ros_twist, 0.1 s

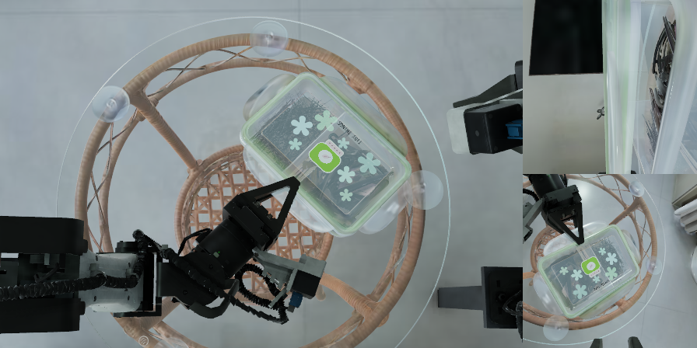R 154 -182 332, 11 66 -75, 91 23 33, 16. L 130 -34 83, 71 -69 -13, -11 7 -99, 11. Camera -8 -6 854, 20 1 -98, 2 -100 -1

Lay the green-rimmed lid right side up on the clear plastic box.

right_twist: {linear: {x: 0.000, y: 0.000, z: 0.000}, angular: {x: 0.00, y: 0.00, z: 0.00}}
right_gripper: {position: 0.015}
left_twist: {linear: {x: -0.001, y: 0.000, z: 0.005}, angular: {x: 0.00, y: 0.00, z: 0.00}}
left_gripper: {position: 0.000}
